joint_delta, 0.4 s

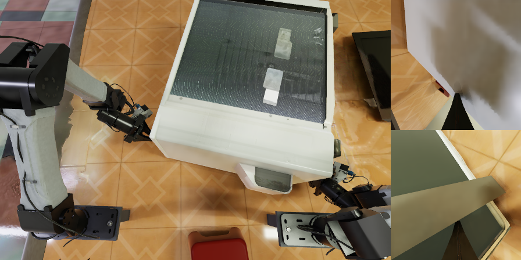R joints -68 161 40 18 -58 -13, 192 -405 141, 75 42 -51, -46 -22 -86, 0. L joints -2 144 67 -38 54 5, 270 167 225, -27 -80 -54, 25 -60 76, 0. Camera 54 0 887, 36 2 -93, 3 -100 -1

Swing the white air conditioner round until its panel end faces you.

R516462543511413516500 L444493511484608516500
